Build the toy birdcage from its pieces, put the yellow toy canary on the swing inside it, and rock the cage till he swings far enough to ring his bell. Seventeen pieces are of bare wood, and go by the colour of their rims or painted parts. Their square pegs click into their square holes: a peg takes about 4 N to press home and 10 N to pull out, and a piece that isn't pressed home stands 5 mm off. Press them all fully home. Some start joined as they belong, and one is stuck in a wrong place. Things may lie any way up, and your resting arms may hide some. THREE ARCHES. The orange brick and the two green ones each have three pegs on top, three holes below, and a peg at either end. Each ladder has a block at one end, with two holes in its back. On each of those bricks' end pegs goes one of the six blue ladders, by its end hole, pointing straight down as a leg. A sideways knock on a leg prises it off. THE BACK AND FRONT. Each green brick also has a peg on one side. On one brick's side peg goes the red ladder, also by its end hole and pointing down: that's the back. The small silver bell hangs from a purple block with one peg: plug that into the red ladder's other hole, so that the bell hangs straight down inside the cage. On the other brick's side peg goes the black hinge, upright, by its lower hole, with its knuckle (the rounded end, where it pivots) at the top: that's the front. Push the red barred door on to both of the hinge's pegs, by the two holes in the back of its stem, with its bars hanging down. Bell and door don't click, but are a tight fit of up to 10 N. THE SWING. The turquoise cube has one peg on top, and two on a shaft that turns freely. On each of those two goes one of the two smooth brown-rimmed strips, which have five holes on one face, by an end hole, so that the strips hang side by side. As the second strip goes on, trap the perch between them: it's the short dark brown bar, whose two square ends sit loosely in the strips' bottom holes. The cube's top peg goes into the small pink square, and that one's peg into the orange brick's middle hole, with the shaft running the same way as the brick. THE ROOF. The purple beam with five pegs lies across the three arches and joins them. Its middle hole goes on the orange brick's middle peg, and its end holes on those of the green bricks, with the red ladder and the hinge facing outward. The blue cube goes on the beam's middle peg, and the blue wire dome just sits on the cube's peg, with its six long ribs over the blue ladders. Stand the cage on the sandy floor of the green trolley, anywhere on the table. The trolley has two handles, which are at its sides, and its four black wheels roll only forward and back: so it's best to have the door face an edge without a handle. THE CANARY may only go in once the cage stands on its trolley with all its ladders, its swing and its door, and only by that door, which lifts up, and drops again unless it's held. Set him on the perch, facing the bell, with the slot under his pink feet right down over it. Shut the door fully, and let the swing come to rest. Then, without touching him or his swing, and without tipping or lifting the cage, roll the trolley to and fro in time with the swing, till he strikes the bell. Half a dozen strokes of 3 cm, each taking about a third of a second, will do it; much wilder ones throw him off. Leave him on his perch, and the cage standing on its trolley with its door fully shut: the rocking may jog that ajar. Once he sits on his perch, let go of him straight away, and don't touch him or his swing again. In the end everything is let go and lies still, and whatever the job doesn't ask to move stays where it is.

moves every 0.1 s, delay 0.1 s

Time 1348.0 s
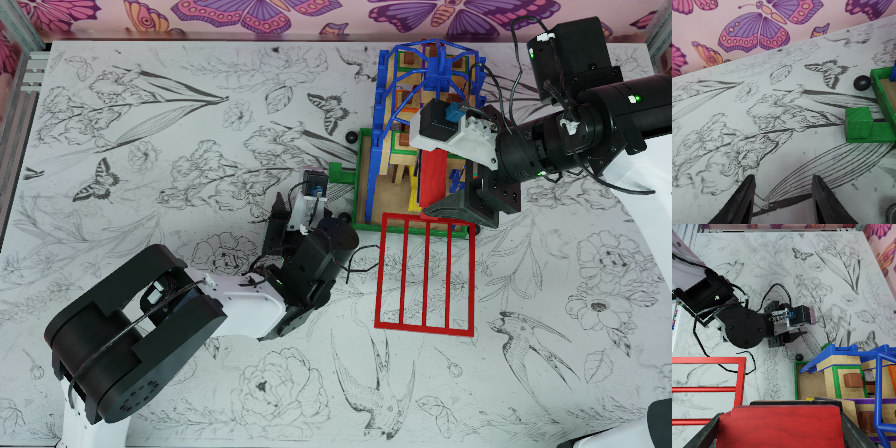C567 R526651328429570510511496599076 L482705351487540591595530501043

L512506516476530510500
L518509509475534511500
L522510502474538509500
L524508498474540507500
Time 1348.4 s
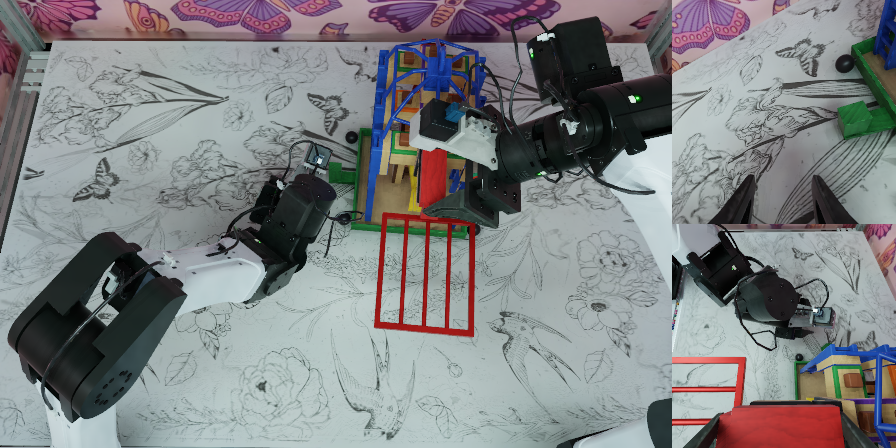C567 R526651328429570510511496599076 L483707357503560580589536471043

L519502499476539503500
L514496500478539500500
L510495501481538497500
L508497500482538495500
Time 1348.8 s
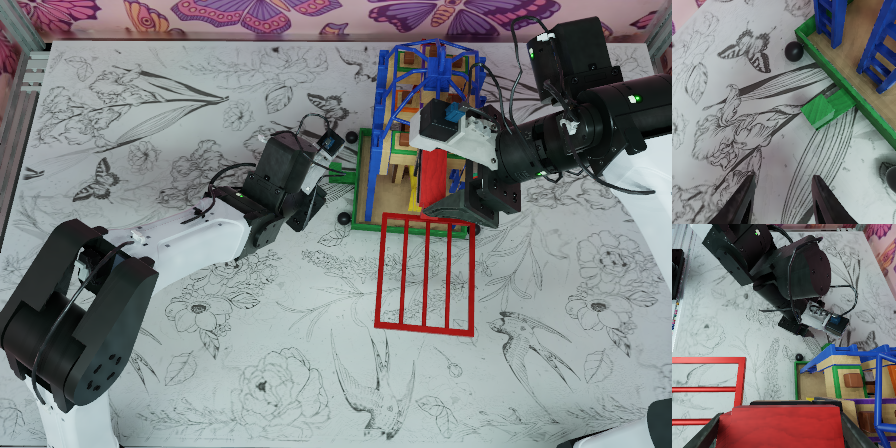C567 R526651328429570510511496599076 L486707359523576560572528437043

L510503497483538492500
L513511493482538490500
L514515488483538488500
L514513486484537486500
